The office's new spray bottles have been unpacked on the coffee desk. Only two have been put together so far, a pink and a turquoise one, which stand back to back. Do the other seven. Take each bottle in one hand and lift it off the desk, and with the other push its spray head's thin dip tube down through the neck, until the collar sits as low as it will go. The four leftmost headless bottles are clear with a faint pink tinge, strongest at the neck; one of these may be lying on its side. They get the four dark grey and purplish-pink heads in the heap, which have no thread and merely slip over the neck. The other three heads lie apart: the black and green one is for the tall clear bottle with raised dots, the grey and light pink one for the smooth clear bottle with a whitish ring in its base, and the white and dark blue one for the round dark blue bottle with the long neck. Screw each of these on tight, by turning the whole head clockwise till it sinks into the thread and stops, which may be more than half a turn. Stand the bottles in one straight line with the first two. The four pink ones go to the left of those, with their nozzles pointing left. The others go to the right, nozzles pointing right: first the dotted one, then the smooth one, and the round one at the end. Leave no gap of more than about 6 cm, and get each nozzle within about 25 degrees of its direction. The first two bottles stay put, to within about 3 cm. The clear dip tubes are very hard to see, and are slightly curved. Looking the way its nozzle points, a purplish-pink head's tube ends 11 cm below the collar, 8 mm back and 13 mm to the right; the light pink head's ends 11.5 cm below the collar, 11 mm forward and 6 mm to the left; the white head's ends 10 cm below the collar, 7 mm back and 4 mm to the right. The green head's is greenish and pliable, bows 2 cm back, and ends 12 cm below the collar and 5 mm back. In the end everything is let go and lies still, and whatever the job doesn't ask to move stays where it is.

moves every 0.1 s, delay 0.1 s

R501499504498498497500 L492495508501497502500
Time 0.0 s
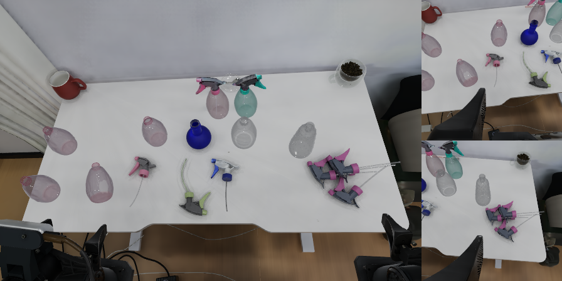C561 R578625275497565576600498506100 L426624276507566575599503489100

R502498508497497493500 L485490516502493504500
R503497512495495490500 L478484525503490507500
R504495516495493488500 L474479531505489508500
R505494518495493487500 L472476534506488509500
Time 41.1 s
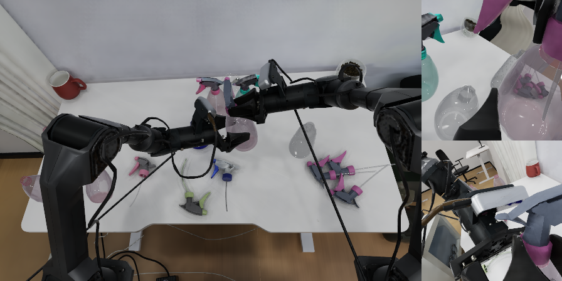C561 R501644349405530505516535592029 L508661345591529529539460417075

R502507496506494495490
R501505497503496497490
R501504497502497498490
R501504497501498498490
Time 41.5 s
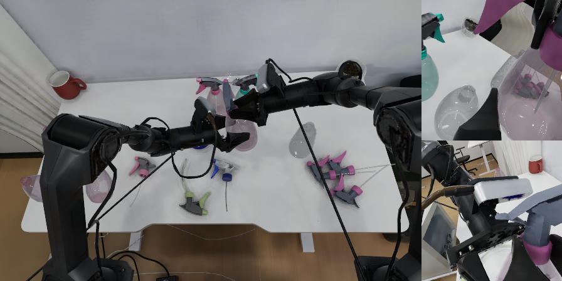C561 R502646349406534503514529595029 L508661345591529529539460417075

R500504497501498498490
R501504497
R500503498
R500502498
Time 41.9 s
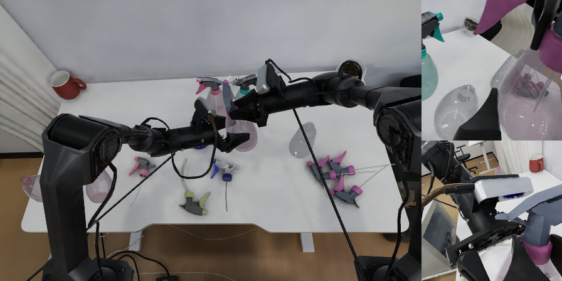C561 R502646348406535503513528595029 L508661345591529528539460417075

hold
hold
hold
R500500499500500500522
R500500500500500500522
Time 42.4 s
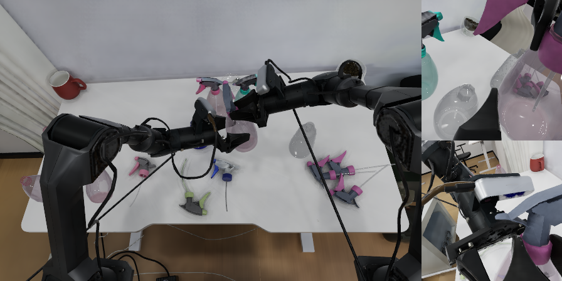C561 R502646348407536502513528595031 L508662345591529528539460417075

R502499500500500500518
R504497501
R518491502 L503501498501500501490
R531485501 L505503498501498501490
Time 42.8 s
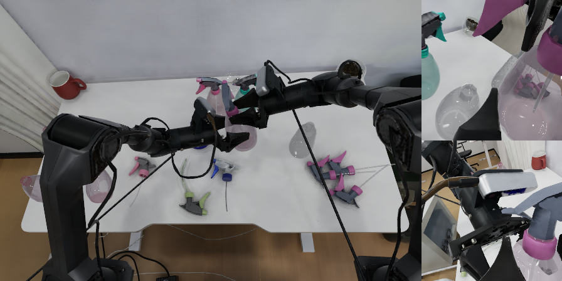C561 R502647347407537501512527595050 L508662346591529529540460417075

R532485503 L504503498501497501490
R534482503498504495512 L510509495502493504490
R533480501496506490512 L515515493503488507490
R530485500494508484506 L519518492504485508490
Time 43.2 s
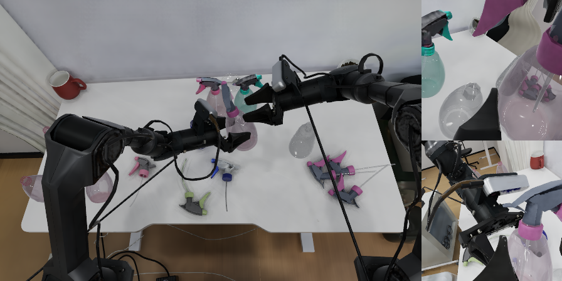C561 R512642347408539501512527596059 L509664346588531536546461420075

R525492501494510480500 L519518493504483509490
R521501502493511478500 L518519494505482509490
R518505502493512477500 L517522494504482510490
R515507502494512477500 L516524494504482510490
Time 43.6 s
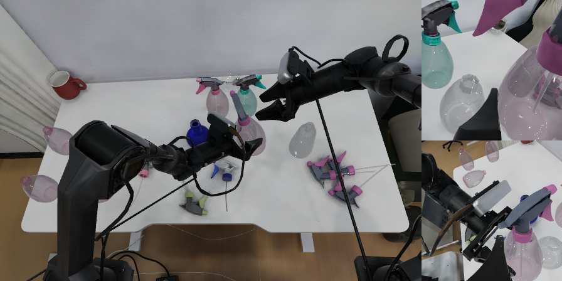C561 R520639345419559504526529592062 L515669344576537554564470430075

R512506503495512477500 L516523494504482510490
R512506504496512477500 L518522496504482509490
R512507504496512477500 L519520498504482509490
R511508504496512478500 L519522499504482509490
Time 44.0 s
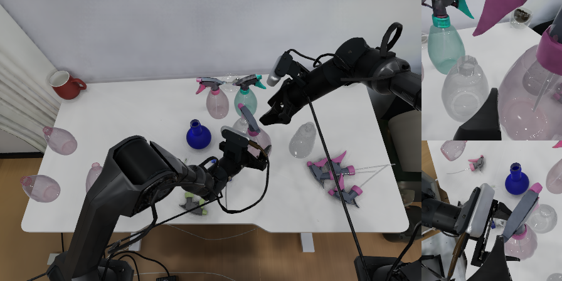C561 R524643343439579504541527587062 L520678342558542570581481444075

R511508505497512478500 L519524498504483509490
R510509504497511478500 L520528500504483509490
R510510503497511478500 L520531502504483509490
R510515502496511478500 L516531505503487508490
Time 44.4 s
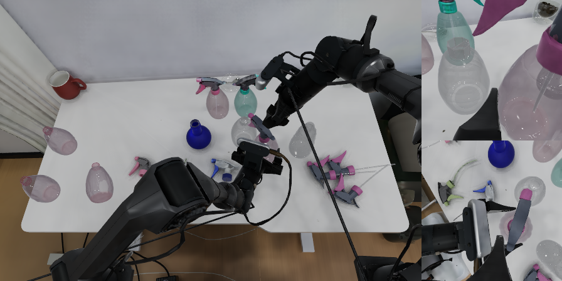C561 R527645342463593505556518581062 L526687342538543582592492461075

R510519500494511478500 L512529506503492506490
R506514501496509485500 L507517505503496503490
R505516501497508487500 L505509502
R504518502498507488500 L505503500
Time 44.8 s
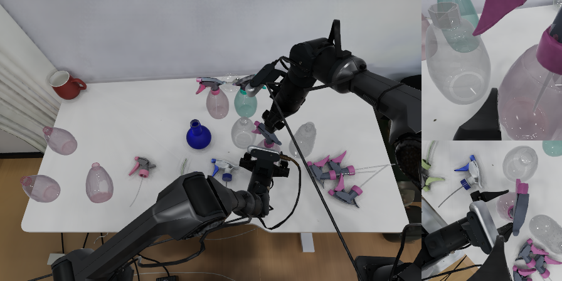C561 R530650341485599501565509575062 L528697344526545586596498471075

R504519502497507488500 L506501499
R503517502498506490500 L506501498
R502514503499505494500 L505501498
R500509503500503497500 L505502497
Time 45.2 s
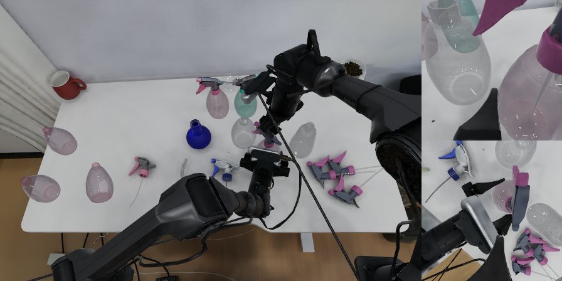C561 R531655340498600499569502572062 L528698345526543587596498472075

R499505504 L504501497501502501519
R498502504 L504502497500502501519
R497501504 L504502497500502501515
R498501503 L504501497
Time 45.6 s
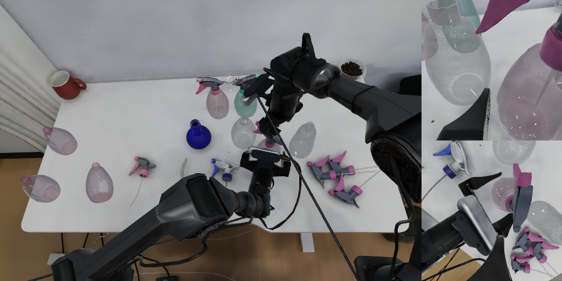C561 R532657340501600498570501572062 L528698345526543587596499472092

R498502503 L504500497
R498502503 L504500497
R498501502 L503499498
R499500502 L503500500502501500500
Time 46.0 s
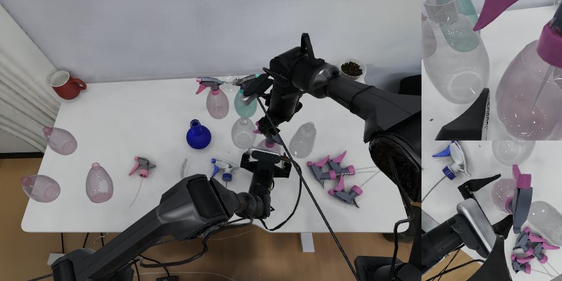C561 R531657341501600498571501571062 L529698344526543586596499472092

L502501501503501499500
L502503501507501499500
L501504502510500498500
L501504502512499497500
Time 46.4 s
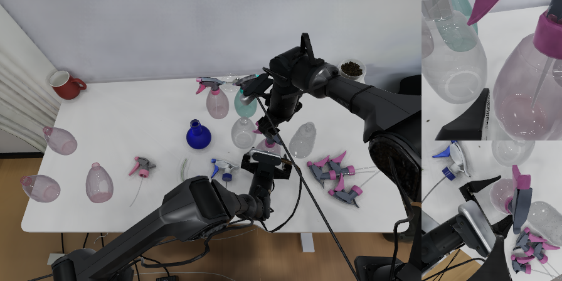C561 R531657341501600498571501571062 L529700344527540587595500470092

L501502502511499496500
L500499502508499497500
L501497502506500497500
L501495502504500498492
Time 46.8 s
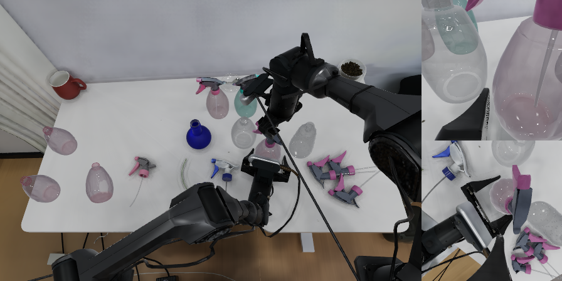C561 R531657341501600498571501571062 L529703344528532591596501470092

L501495502503500498492
L500495502502499498485
L500496502502499498485
L500497501502500499485
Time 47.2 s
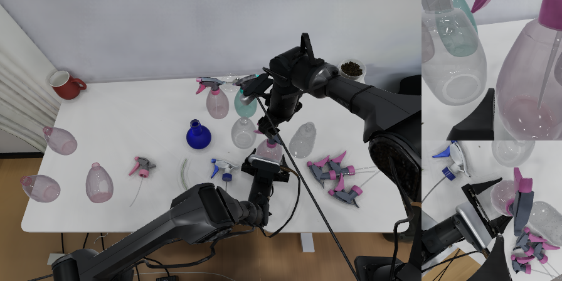C561 R531657341501600498571501571062 L529702344528530591596501470081

L500497501501500499485
L500498501501500500492
L500499500500500500492
L500499500500500500492
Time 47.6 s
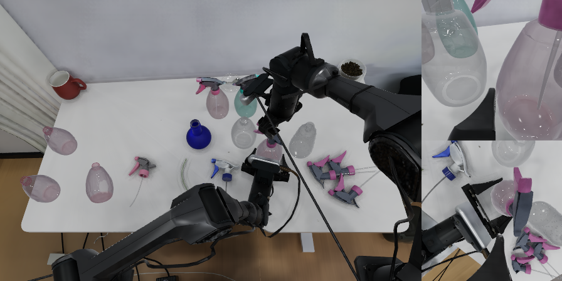C561 R531657341501600498571501571062 L530702344528528592596500470080

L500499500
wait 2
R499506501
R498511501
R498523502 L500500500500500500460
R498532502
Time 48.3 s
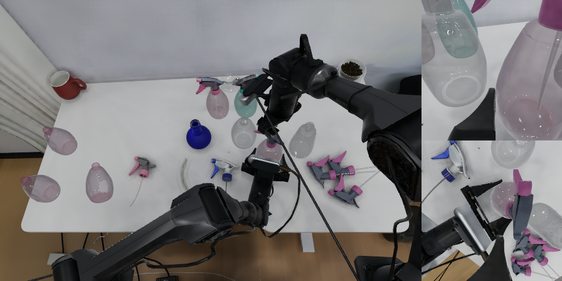C561 R531659342500600499571501571062 L530702344528528592596500470080

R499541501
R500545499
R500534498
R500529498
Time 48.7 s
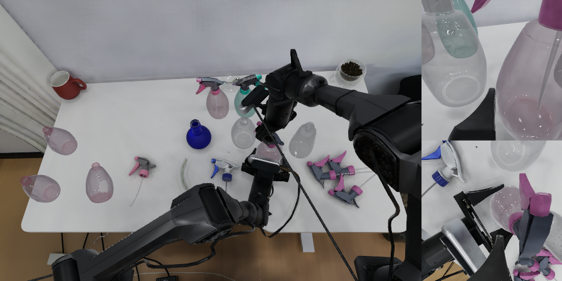C561 R530671342500600499571501571062 L530702344528528592596500470080

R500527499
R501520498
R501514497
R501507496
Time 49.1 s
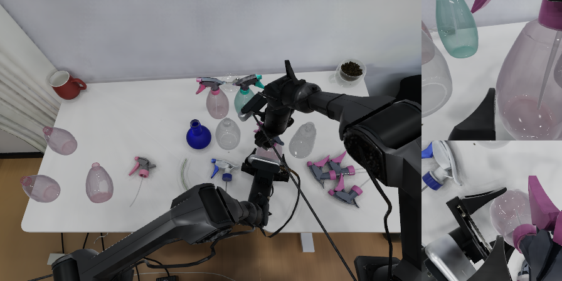C561 R530678343500600499571501571062 L530702344528528592596500470080

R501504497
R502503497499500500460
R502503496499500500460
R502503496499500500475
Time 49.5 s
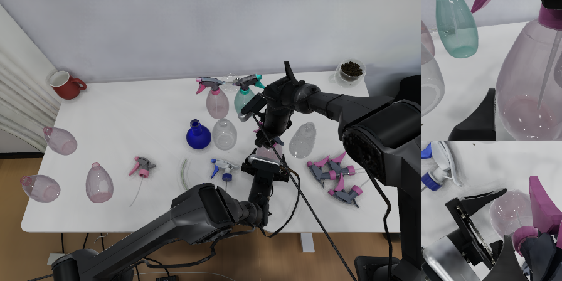C561 R530679343500600499571501571038 L530702344528528592596500470080

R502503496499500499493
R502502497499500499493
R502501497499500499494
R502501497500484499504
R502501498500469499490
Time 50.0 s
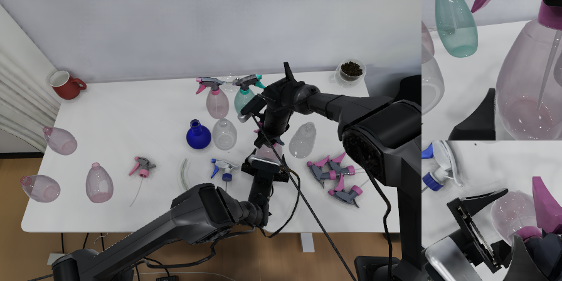C561 R530679342500600499570501572029 L530702344528529591595500470080

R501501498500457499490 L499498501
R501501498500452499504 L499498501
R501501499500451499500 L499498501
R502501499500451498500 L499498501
